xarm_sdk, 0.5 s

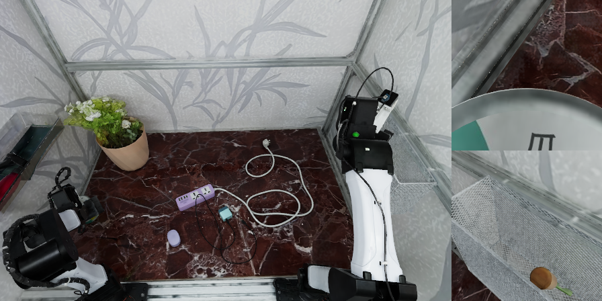R 300 -449 436, 58 -71 -39, -77 -64 3, 54. L 288 499 40, 53 36 -77, 57 -82 0, 91. Camera -151 -55 896, 65 0 -76, -2 -100 -1
right.set_servo_cartesian([299.9, -449.0, 435.6, 176.2, -66.9, -46.6])
right.set_gripper_position(504)
left.set_servo_cartesian([288.4, 498.7, 40.1, 180.0, -39.8, 34.5])
left.set_gripper_position(840)

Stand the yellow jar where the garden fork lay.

right.set_servo_cartesian([299.9, -449.0, 435.4, 176.2, -66.9, -46.6])
right.set_gripper_position(512)
left.set_servo_cartesian([289.3, 499.3, 40.5, 179.7, -39.3, 34.6])
left.set_gripper_position(464)
